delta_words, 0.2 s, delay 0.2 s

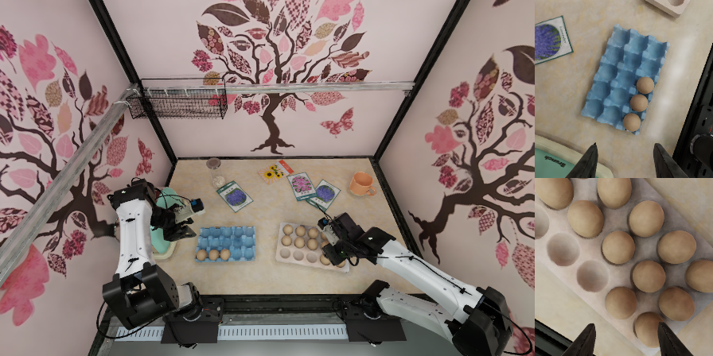R 226 782 302, -19 94 28, 83 1 55, 53. L -266 669 338, 45 88 17, 37 -1 -93, 50. Camera 888, -1 77 64, 100 1 0

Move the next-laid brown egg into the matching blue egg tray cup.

R right 2 down 4 near 6 tipnear 1 ccw 1 tipright 1 close 1 L right 0 tipaway 0 close 1
